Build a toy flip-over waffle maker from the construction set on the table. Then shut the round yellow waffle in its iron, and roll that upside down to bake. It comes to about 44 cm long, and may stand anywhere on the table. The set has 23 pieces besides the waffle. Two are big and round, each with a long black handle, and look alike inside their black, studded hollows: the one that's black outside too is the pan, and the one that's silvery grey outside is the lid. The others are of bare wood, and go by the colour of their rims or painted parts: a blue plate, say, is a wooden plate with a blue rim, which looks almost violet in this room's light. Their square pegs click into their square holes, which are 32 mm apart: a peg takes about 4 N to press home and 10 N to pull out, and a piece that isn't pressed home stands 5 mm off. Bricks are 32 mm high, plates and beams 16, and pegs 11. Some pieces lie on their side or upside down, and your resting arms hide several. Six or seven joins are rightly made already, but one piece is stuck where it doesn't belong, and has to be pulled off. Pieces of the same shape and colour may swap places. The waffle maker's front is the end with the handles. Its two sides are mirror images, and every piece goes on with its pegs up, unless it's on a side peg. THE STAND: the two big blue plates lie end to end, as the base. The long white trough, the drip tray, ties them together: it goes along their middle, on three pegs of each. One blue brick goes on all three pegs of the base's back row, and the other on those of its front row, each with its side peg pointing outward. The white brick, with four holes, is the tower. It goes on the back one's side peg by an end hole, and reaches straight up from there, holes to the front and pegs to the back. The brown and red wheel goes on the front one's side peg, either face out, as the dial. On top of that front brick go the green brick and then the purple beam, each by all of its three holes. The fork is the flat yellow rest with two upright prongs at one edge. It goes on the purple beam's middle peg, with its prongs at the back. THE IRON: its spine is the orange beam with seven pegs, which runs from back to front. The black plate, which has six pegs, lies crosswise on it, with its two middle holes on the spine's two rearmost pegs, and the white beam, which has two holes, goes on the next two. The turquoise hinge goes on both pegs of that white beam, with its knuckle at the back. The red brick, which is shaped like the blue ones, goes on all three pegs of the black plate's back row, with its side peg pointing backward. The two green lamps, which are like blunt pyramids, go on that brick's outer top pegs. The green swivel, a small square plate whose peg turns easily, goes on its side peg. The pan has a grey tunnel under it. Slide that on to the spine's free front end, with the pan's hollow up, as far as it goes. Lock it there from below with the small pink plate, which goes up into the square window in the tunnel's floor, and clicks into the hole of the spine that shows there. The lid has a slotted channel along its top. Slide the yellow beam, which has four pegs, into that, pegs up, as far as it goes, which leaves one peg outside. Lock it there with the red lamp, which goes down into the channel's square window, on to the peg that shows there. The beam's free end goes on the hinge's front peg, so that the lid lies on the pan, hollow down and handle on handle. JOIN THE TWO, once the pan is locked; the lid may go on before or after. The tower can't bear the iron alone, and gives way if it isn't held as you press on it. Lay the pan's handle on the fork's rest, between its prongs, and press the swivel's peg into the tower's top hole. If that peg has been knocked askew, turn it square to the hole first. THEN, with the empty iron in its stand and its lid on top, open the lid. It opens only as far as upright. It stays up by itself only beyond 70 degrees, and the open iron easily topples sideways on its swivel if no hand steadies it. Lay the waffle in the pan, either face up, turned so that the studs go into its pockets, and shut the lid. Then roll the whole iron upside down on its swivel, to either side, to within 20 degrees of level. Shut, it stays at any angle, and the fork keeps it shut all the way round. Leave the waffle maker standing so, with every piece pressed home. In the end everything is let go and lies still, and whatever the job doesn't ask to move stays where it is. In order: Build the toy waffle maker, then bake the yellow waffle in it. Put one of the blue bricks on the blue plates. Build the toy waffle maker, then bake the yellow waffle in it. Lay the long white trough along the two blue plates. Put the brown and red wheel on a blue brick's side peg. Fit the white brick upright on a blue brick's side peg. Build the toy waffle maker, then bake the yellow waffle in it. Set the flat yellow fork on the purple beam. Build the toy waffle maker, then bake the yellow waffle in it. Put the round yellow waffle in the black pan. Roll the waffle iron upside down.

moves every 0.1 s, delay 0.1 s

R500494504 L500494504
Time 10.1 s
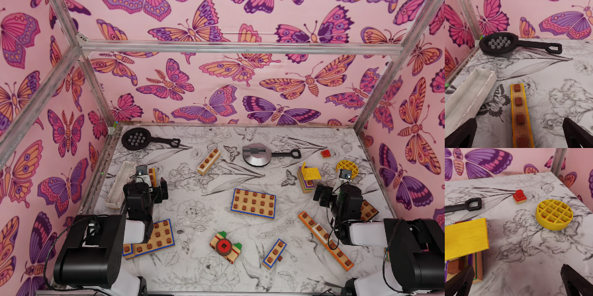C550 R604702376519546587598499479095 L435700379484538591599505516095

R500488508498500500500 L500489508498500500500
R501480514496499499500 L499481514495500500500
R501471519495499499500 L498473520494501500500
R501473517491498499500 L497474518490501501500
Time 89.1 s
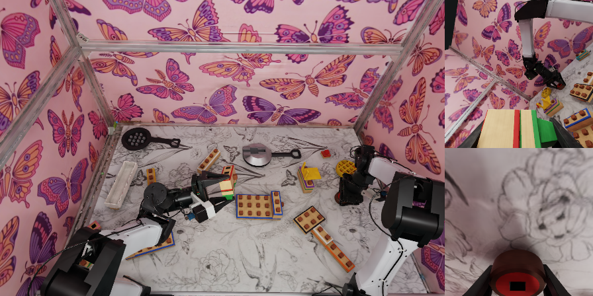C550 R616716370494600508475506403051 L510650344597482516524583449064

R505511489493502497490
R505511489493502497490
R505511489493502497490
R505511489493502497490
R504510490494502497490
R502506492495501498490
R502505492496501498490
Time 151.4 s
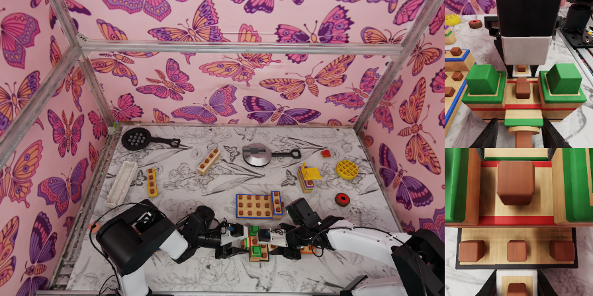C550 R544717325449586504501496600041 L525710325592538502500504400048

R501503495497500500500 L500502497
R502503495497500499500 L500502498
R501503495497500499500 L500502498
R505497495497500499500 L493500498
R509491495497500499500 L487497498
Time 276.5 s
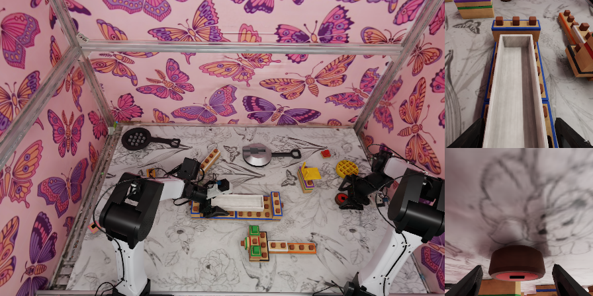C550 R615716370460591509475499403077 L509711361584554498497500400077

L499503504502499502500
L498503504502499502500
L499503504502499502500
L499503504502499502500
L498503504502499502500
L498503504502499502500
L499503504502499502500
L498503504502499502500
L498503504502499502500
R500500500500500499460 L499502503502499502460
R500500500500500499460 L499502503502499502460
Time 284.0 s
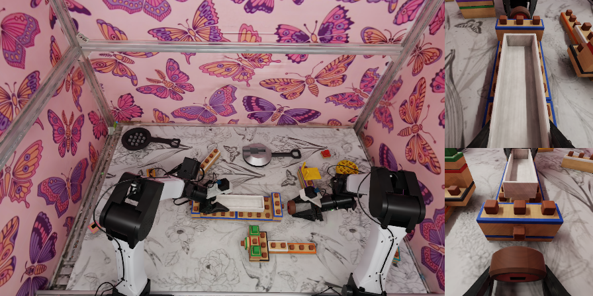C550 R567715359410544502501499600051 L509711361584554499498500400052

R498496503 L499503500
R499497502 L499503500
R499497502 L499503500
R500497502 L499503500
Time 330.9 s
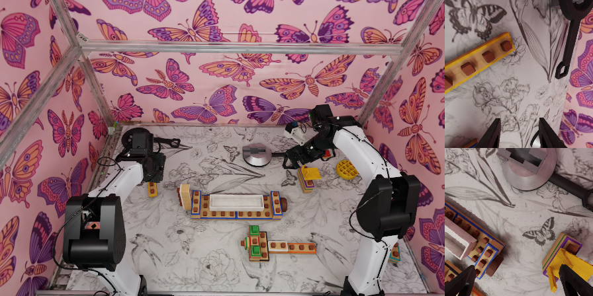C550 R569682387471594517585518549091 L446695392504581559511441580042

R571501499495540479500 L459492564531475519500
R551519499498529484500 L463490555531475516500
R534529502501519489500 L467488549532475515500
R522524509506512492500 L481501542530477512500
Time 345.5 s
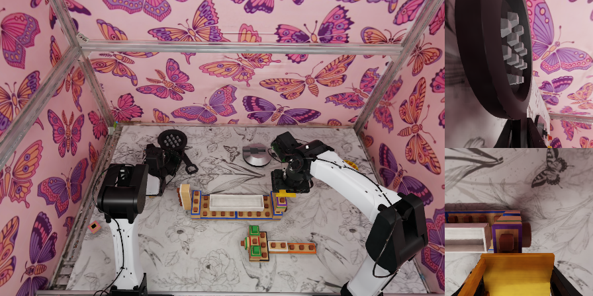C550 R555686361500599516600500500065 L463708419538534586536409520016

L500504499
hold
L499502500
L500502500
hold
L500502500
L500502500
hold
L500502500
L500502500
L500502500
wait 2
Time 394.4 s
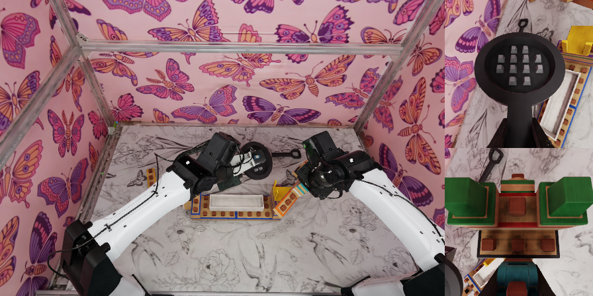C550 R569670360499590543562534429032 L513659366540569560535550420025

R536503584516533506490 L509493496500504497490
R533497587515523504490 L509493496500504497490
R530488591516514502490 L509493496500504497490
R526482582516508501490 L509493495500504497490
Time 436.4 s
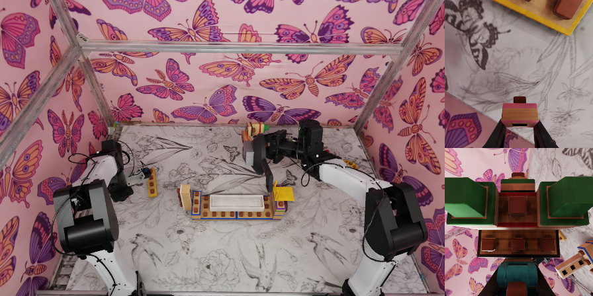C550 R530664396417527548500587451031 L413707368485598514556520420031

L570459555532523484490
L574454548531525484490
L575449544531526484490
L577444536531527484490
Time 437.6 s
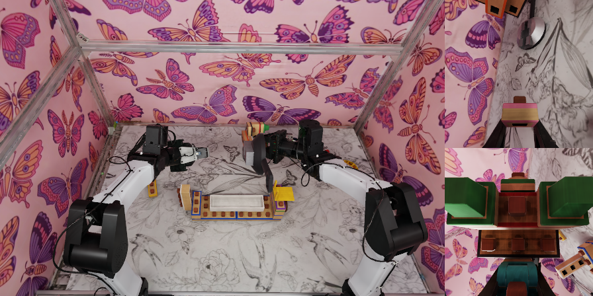C550 R530664396417527548500587451031 L482674393560555558512566426031

L569427464529533484490
L559435462526530485490
L550442463524526487490
L536462474518517491490
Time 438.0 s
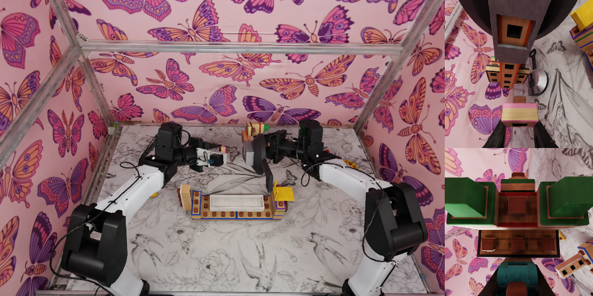C550 R530664396417527548500587451031 L503660384582534546501579439031

L525479483513510494490
L513485490509505496490
L506485494507503497490
L503484497506502497490
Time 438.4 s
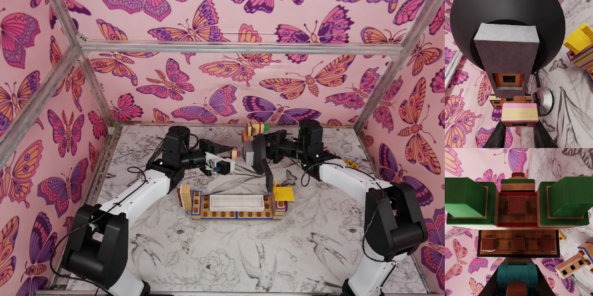C550 R530664396417527548500587451031 L511657380588526539499584446031

L503485496505502497490
L502487496504502498490
L502488495503502498490
L502489495503502498490
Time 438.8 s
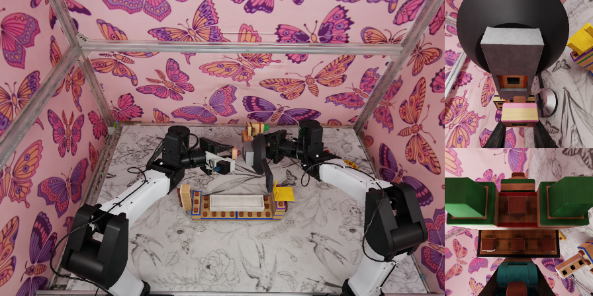C550 R530664396416527548500587451031 L511656380589524540500586448031

L502489496503501498490
L502489496503501498490
L502489496502501498490
L502489496
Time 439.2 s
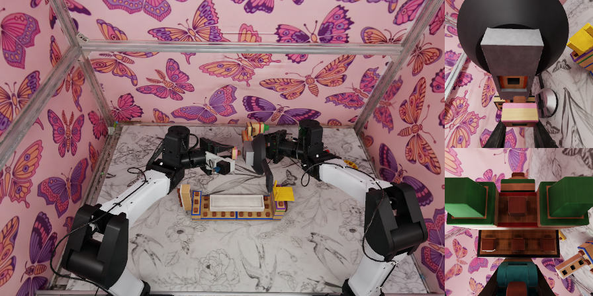C550 R530664396416527548500587451031 L511656380589524540500586449031

L502489496
L502489496
L502489496
L502490496
L501490496
L500491497
L500491497
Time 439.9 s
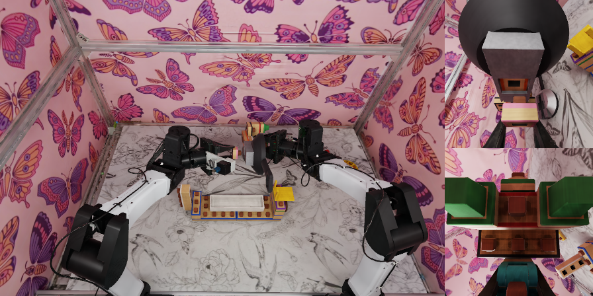C550 R530664396416527548500587451031 L512656379589523539500586449031

L500491497
L499491497
L499492497
L499492497
L499491497
L499492497
L500492497
L502491496503500499490
L507490495504499499490
L509489494505498499490
L505490497504498499490
L499490500503497500490
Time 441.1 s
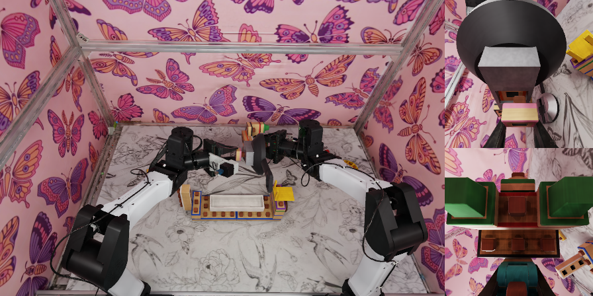C550 R530664396416527548500587451031 L515655378590522538500587450031

L496491502503497500490
L496491502503497500490
L496491502502497500490
L496491501502497500490
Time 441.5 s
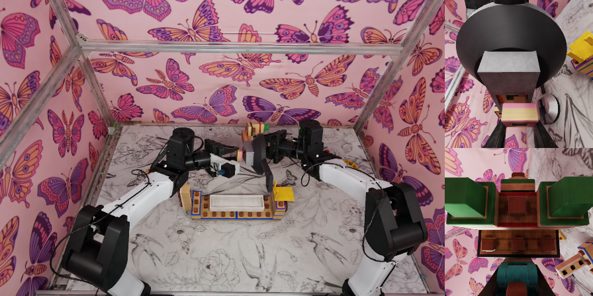C550 R530664396417527548500587451031 L515655377590522538500587451031

L496491501503497499490
L497491501502498499490
L497492501502498500490
L497493501
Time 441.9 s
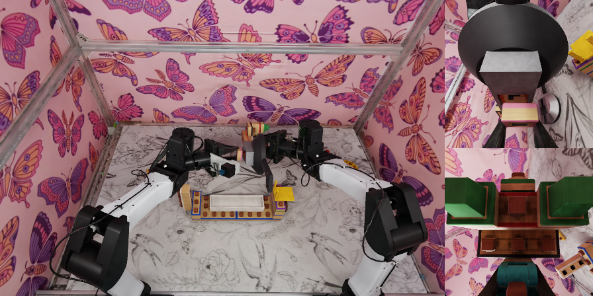C550 R530664396417527548500587451031 L515655378590521539500587451031

L497493501
L497493501
L497493501
L497493501
L497493501
L497494501
L498496501
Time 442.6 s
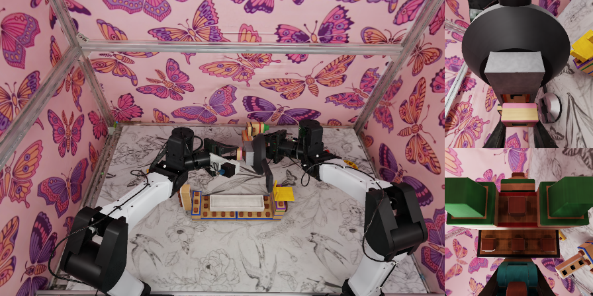C550 R530664396417527548500587451031 L515654378589521540501588452031

L499498501
L499498501
L499498501
L499497501
L500497501
L500497501
L499497501
L499497501
L499497501
L500497501
L500497502
L500498502502499500490
L500497503
L500498502
L500497502
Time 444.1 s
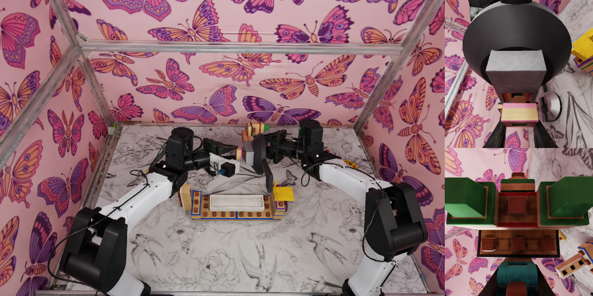C550 R530664396417527548500587451031 L514654378589521541501588452031

L500497502
L500497502
L500497501
L500497501
L500497501
L500497501
L500497501
L500497501
L500498501
hold
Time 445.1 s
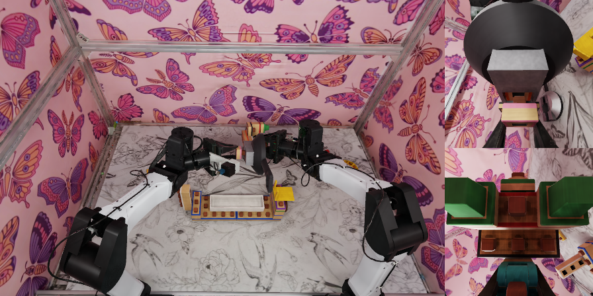C550 R530664396417527548500587451031 L514653378589521541501588453031

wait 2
L501499500
L502499500
L502499500
L503499500
L504499500
L506499500
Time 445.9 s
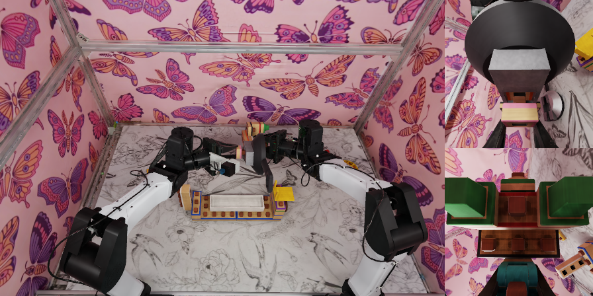C550 R530664396417527548500587451031 L514653378588521542501588453031

L506499500
L506499501
L505499502
L504499502
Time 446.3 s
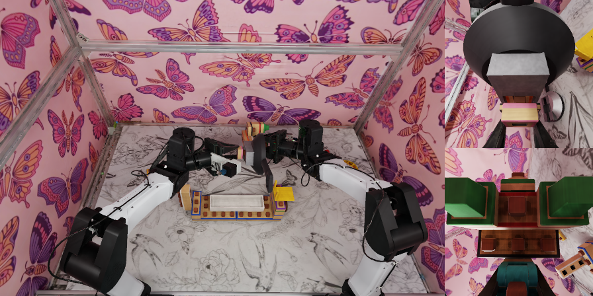C550 R530664396417527548500587451031 L515653378588521542501589453031

L504499501
L504499501
L504500501
L504500501
L504500501
L504500501
L504500501
L504500501
L504501501
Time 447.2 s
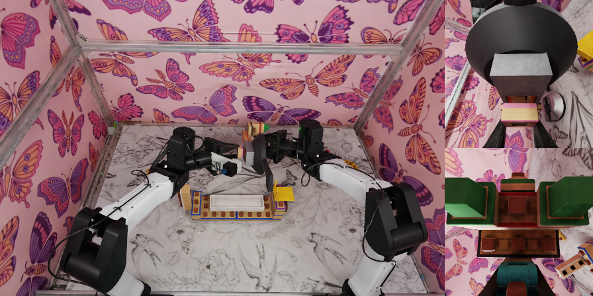C550 R531664396417527548500587451031 L515652378588520543502589454031

L503503500
L502504500
L501504499
L501504500
L501504500
L501504499
L501504500
L501504500
L501504499
L501504499
L501504500
L501504500
L501504500
L501504500
L502504500
L503505501498502500490
L503506501
L502507501
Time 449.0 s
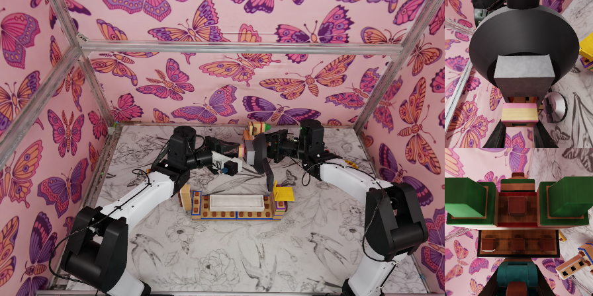C550 R531664397417527549499587451031 L516652379588520542502589455031

R498500498 L502508499
R498500498 L502508499
R497500498 L502510499
R497500498 L502511499
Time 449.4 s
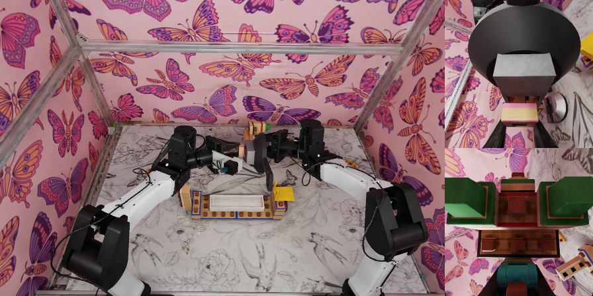C550 R532664397417527550499587452031 L516652380588520542502589455031

R497500497 L502512499
R497500497 L501513498
R496500497 L501513498
R496500496 L501513497
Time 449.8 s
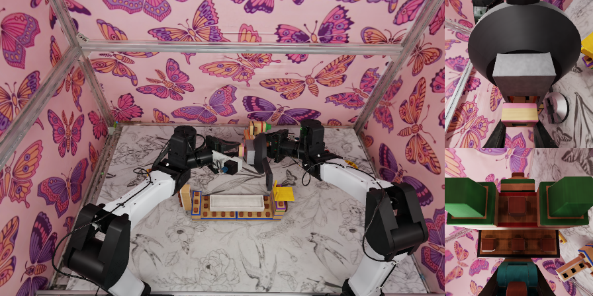C550 R532664397418527550499587452031 L516652380589519542502589455031

R496500496 L501513497
R496500496 L501513497
R496500496 L502509496
R496500497 L504505495
R496500497 L504505495
R496500497 L503505495
R496500497 L503505496
R496500497 L503505496
R496500497 L503505495
R497500497 L503505495
R497500497 L503505495
R497500497 L503505495
R497500497 L501504497498502500490
R497500497 L500503498498503500490
R497500497 L500504498498503500490
R497500497 L500506497498503500490
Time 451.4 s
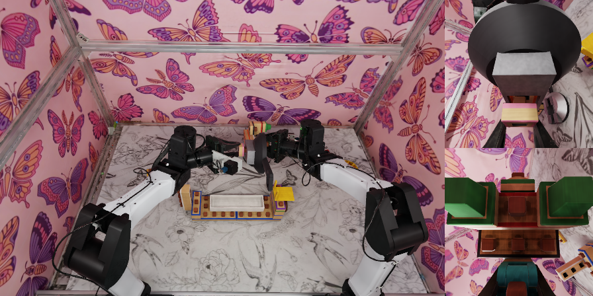C550 R532664397418527550499587452032 L516652380589519542502589455031

R498500498 L500507497
R498500498 L500508497
L500510497
L500511496
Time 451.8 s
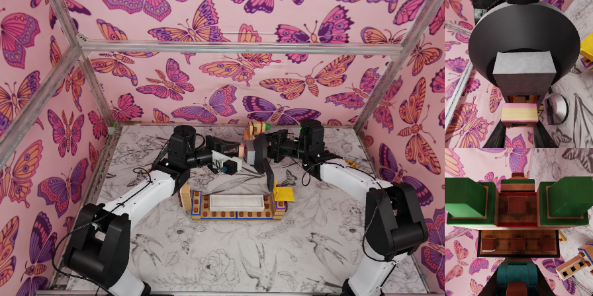C550 R531664397417527549499587451032 L516652380589519541502589455031

L500512496
L500513495
L500513495
L500513495
L500513495497501501490
L500513495497501501490
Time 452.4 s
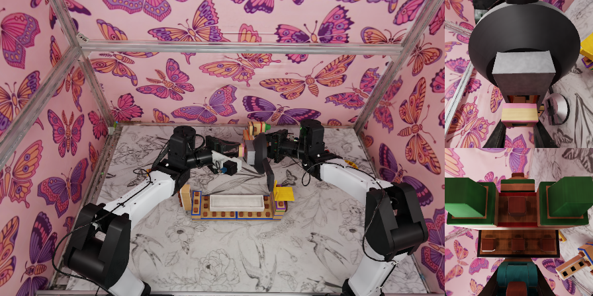C550 R531664397417527549499587451032 L516652380589518541502590456031

L503510497497501501490
L505506499497501501490
L505506499497501501490
L505506499497501501490
L505506499
L505506499
L505506499
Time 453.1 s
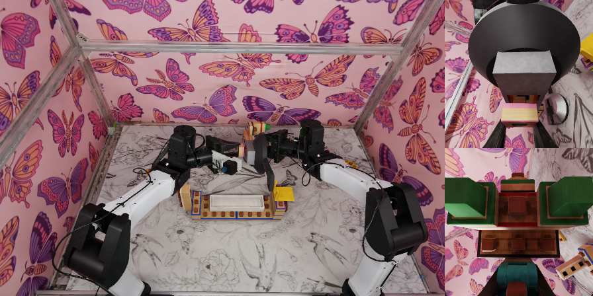C550 R531664397417527549499587451032 L516652380589519541502589455031

L505506499
L505506499
L505506499
L502505498
L499505498
L496504498498500501490
L493503497
L493504497
L494503497
L495503498
L495503498
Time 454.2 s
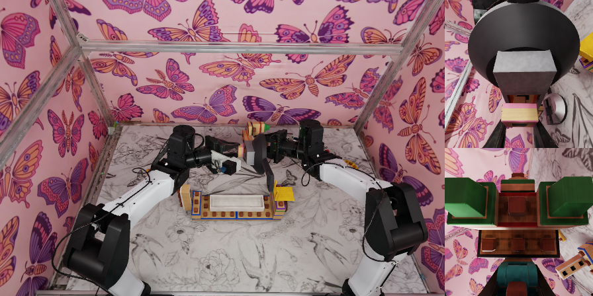C550 R531664397417527549500587451032 L516652379590519540501589454031

L495503498
L495503498
L495503498
L495503498
L496503499
R502500501 L497503499
R503500502 L498503499
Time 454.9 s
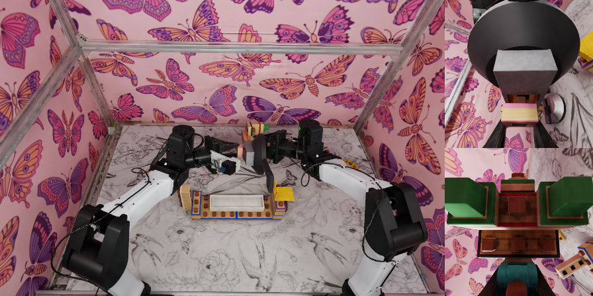C550 R530664396416527548500587451032 L515652379589520540501588453031

R503500502 L498502499
R504500502 L498502499
R504500502 L494502499
R504500502 L490502500
R504500503 L491502499
R504501503 L493502499
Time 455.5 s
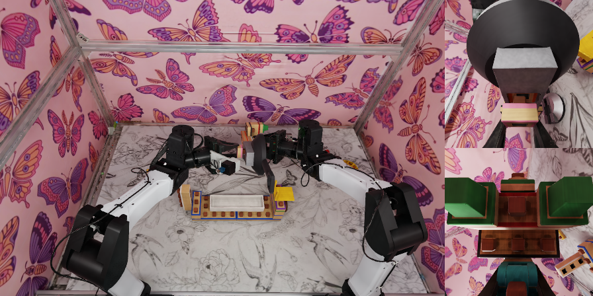C550 R529664396416526547500587451032 L515653379590521540501588453031

R507501505500503499490 L494501499
R508501506500503499490 L495501499
R508501506500503499490 L495501499
R508501506500504499490 L495501499
R508501506500504499490 L495501499
R508501506500504499490 L495501499
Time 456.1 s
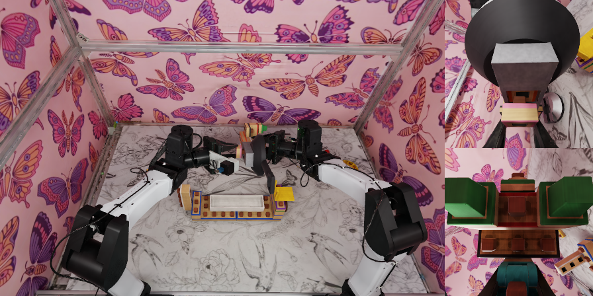C550 R529664395415526546501587451032 L514653379590521539500588452031

R509501507500504499490 L496499500
R510501507500504499490 L498498500
R510501507500504499490 L499497500
R510501507500504499490
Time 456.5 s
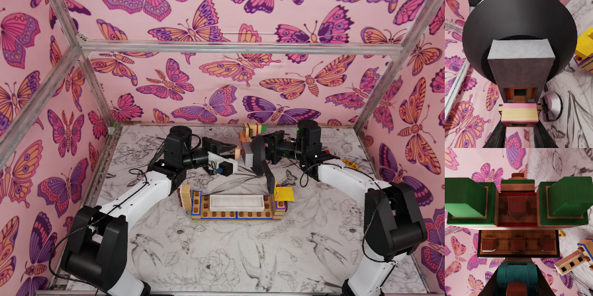C550 R528664395415526546501587451032 L514654379589521539500588452031

R510501507500504499490
R510501507500504499490
R508501506500504499490
R507501506500503499490
R505501504
R503501503
R503501503
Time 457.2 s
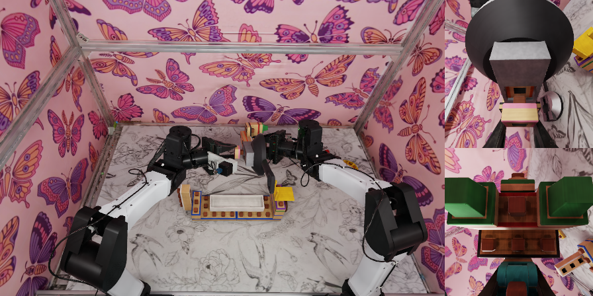C550 R529664396416526547500587451032 L513653378589521540500588453031

R503501503
R503501503
R503501503
R503501503
R502501502
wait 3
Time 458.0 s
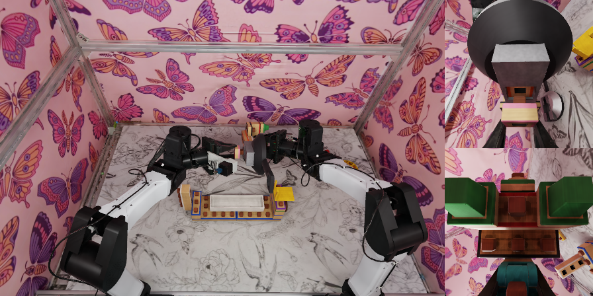C550 R530664396416527548500587452032 L513653379589521540500588453031

hold
L502500499500498500490
L504500498500497501490
L505500498500496501490
L504500500500496501490
L504501500
L503502501
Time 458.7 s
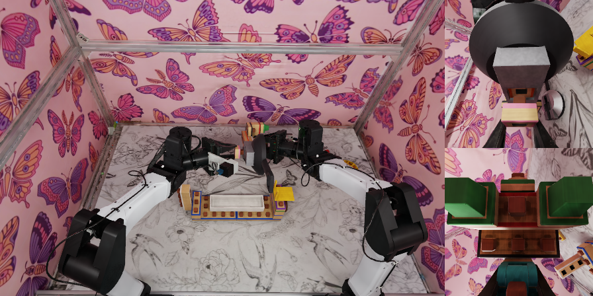C550 R530664396417527548500587451032 L513653378588521542501589454031

L502501501
L503501501
L503501500
L503501500
L503501500
L503501500
L503501500
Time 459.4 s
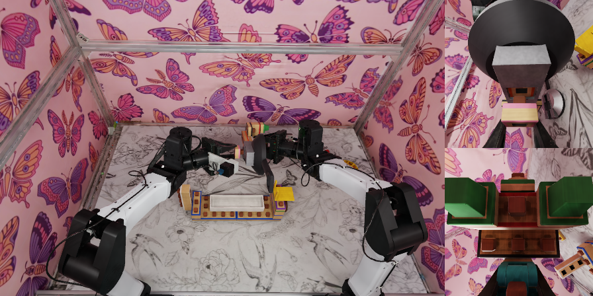C550 R530664396417527548500587451032 L513653378588521543501589454031

L503501500
hold
hold
hold
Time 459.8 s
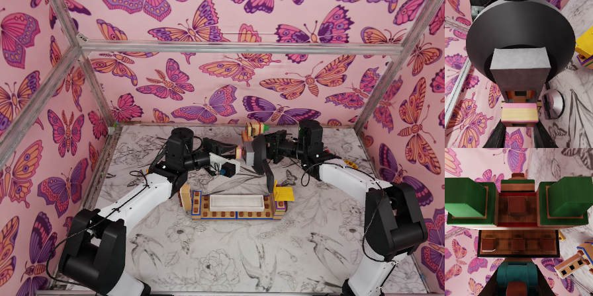C550 R530664396417527548500587451032 L514653378588521543501589454031

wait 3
L501501500
L502501500499501499490
L503502500
L502502500
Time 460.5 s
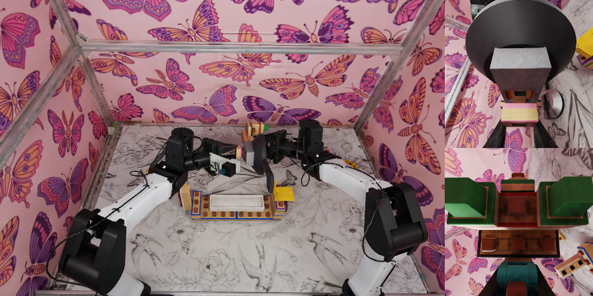C550 R530664396417527548500587451032 L514653378587521544502588453031

L502502500
L501502501
L501502501
L501502501
L501502500
L501502501
L501502500
L501503500
L501503500
L501503500
L501503500
L501503500
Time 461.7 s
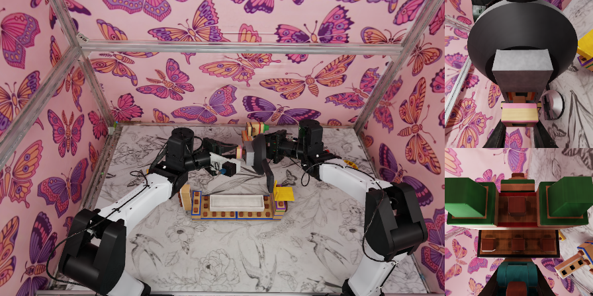C550 R530664396417527548500587451032 L514653378588521544502588453031

L501503500
L501504500
L501504500
L501504500
L501504500
L501504500
L501504500
L501504500
L501504500
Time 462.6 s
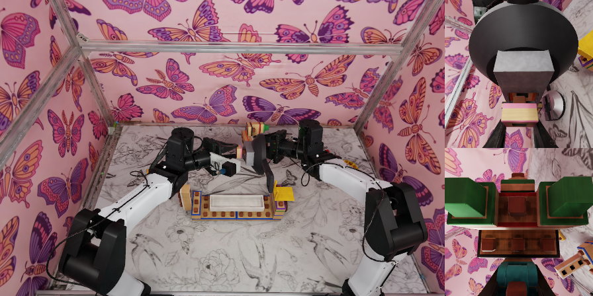C550 R530664396417527548500587451032 L515652378588520543502589454031

L500503500
L500502500
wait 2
L501501500
hold
L502500499
L502499499500501500490
L503500499
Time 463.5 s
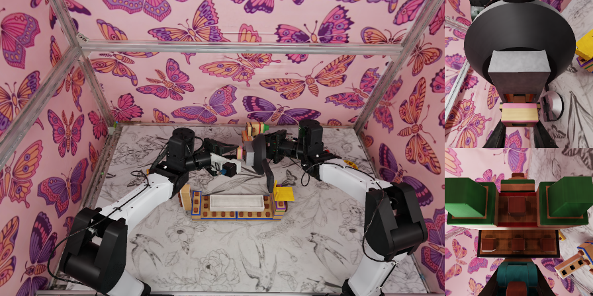C550 R530664396417527548500587451032 L515653378588521542502588453031

L503500500
L504499500
L504498501
L504498500
